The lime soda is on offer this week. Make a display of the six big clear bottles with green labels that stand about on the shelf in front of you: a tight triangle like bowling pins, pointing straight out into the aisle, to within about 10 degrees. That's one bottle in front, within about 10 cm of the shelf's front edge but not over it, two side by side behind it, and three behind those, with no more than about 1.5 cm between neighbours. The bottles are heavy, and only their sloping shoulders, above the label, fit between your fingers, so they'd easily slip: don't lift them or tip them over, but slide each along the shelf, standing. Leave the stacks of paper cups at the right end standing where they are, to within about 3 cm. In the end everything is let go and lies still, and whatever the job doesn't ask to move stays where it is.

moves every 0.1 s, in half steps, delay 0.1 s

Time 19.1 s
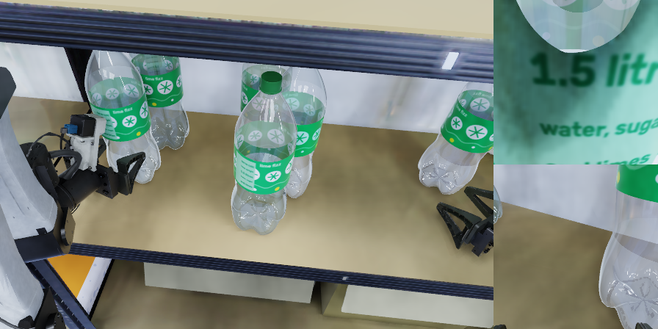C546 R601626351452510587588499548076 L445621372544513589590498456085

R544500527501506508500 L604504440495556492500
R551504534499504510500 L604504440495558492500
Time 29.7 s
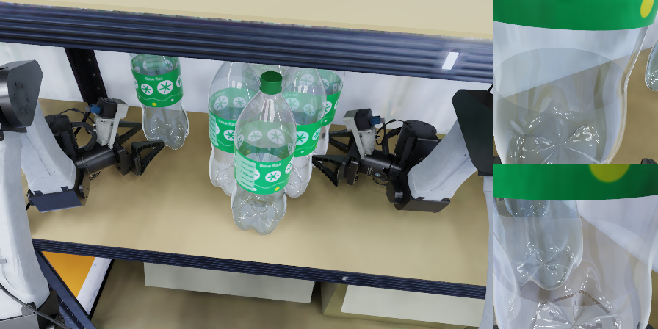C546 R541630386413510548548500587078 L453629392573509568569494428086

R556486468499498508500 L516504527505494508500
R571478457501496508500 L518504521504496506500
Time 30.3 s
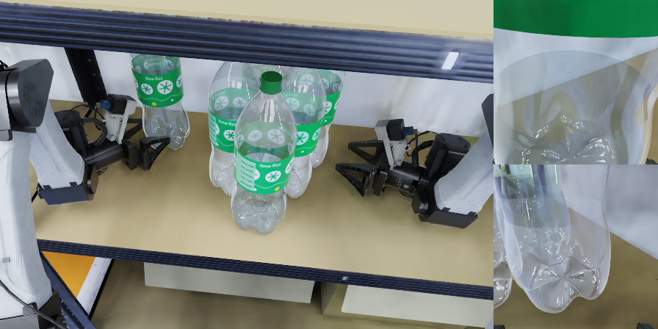C546 R555631381415508551552505585078 L455630397570510571571496430086

R491466489506492502500 L572490467506538500500
R491466489506492502500 L581492462506546498500
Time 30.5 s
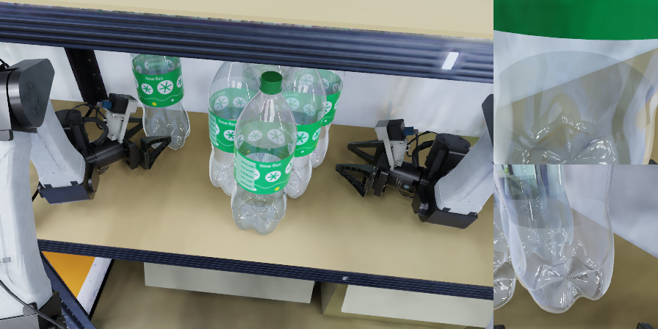C546 R555631381414508550551505586078 L455630397570511570571496430086

R493466490506494502500 L591492457506552498500
R493472492506494500500 L603492450506558498500
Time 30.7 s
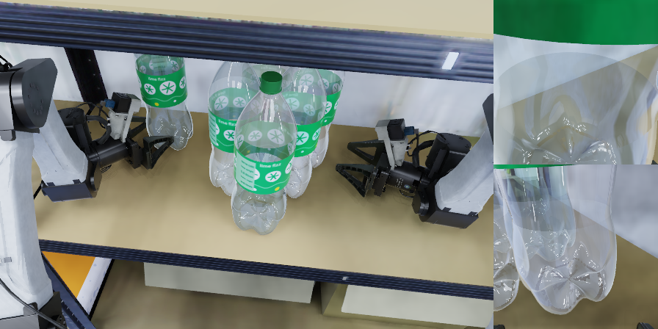C546 R554630380413507550550505587078 L458630397573510567568496427086

R496482496 L610492444506564498500
R496494496 L618494437506566498500
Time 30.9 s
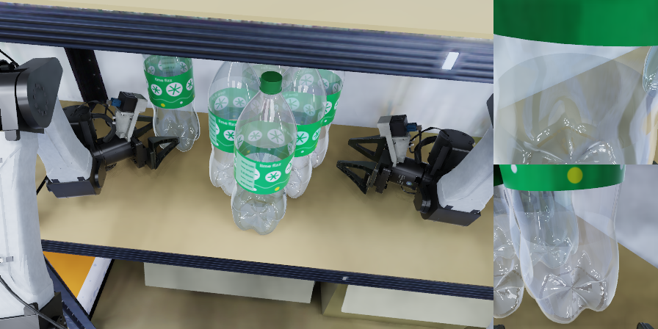C546 R554627380413506549549503587078 L462630397578510561562496422086

L619494431506564498500
R498504498 L596494435506554498500
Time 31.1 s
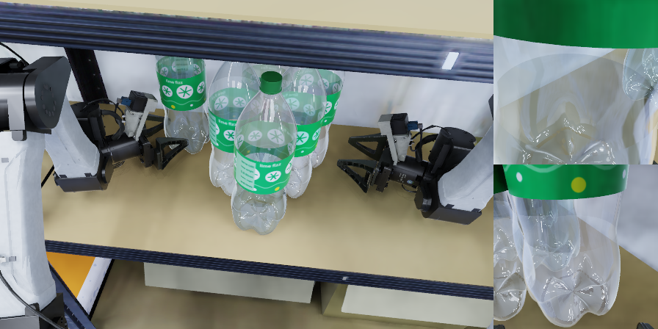C546 R554627380412506548548503588078 L468630395584510553554496416086

L584496438506546498500
L574498441504542498500
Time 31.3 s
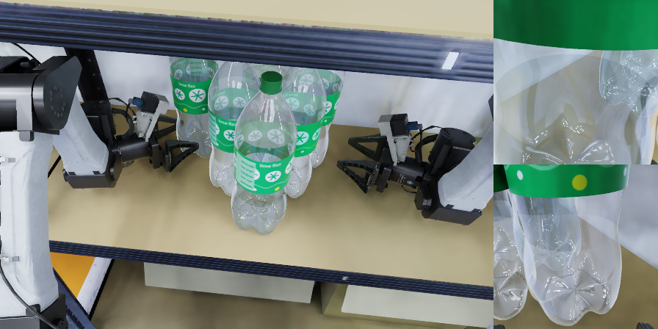C546 R554627380412506548548503588078 L474630393589510546546496411086

L570498443504538498500
L560498448504534498500
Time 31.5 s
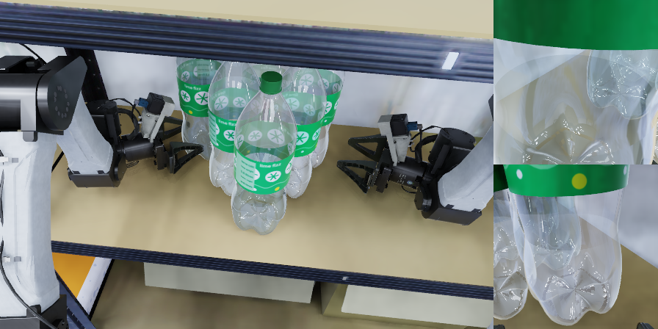C546 R554627380412506548548504588078 L477630392590510542542496410086

L560498448502532496500
L558498448502530496500
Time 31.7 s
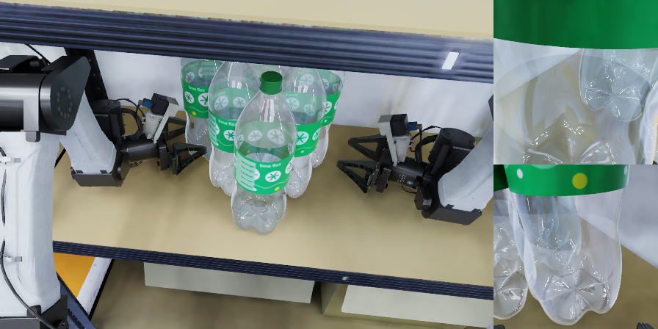C546 R554627380412507548548503588078 L479630391591510540540496408086

L559498450502530496500
L557500450500528498500
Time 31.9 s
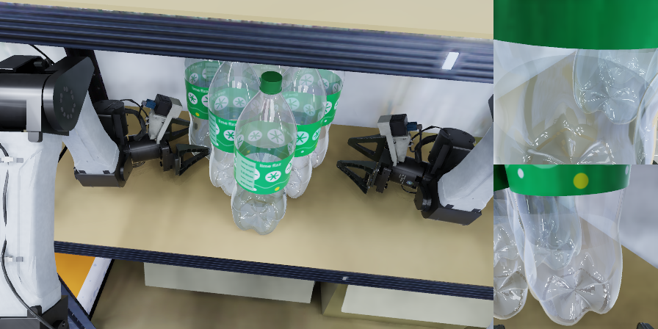C546 R554627379412507548548503588078 L481630390592509538538497408086

L549500454500526498500
L545498461502522498500
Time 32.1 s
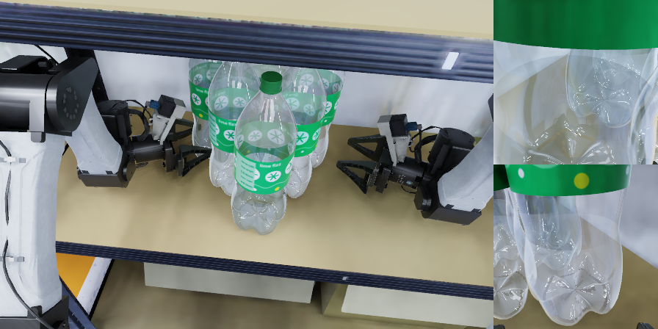C546 R554627379412507548548503588078 L483630390593509536537497407086

L548496464502522498500
L550496466502520498500
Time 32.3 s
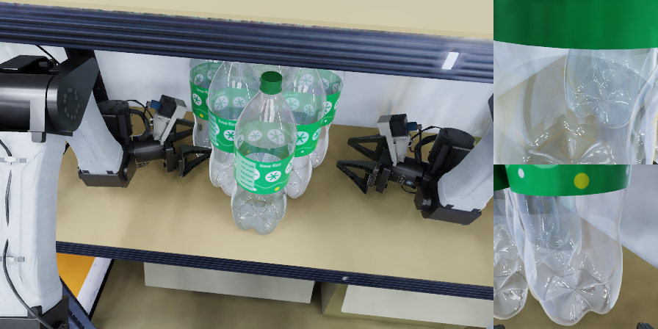C546 R554627379412507548548503588078 L483630389593509536536497407086

L546494469504520498500
L544496467502520498500
